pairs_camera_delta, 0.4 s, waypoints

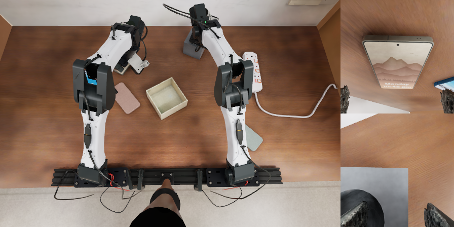R 158 -338 897, 24 -21 95, 90 41 -13, 54. L -222 -244 870, -44 6 90, -50 81 -30, 90. Camera 806, 1 -34 -94

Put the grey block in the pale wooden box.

R: position x=+0 y=+0 z=+2 rotation rx=+0.9 ry=+0.1 rz=+0.0
